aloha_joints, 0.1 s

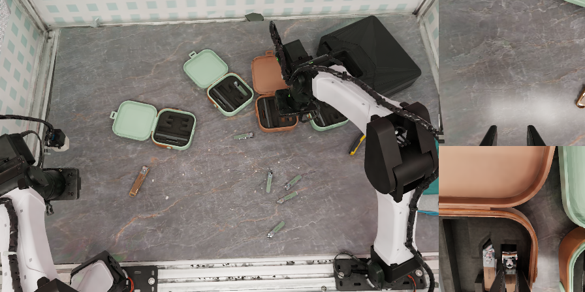R joints 23 122 95 -52 2 15, 416 -141 26, 16 2 -99, 11 -99 0, 11. L joints 29 67 47 -54 9 29, 215 394 102, 33 0 -94, -1 -100 0, 28. Camera -20 47 880, 37 1 -93, -3 -100 -2
[0.510, 1.164, 0.826, -0.947, 0.163, 0.505, 0.31, 0.398, 2.138, 1.651, -0.903, 0.036, 0.268, 0.12]

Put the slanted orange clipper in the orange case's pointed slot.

[0.510, 1.164, 0.826, -0.947, 0.163, 0.505, 0.31, 0.400, 2.136, 1.663, -0.922, 0.031, 0.271, 0.28]
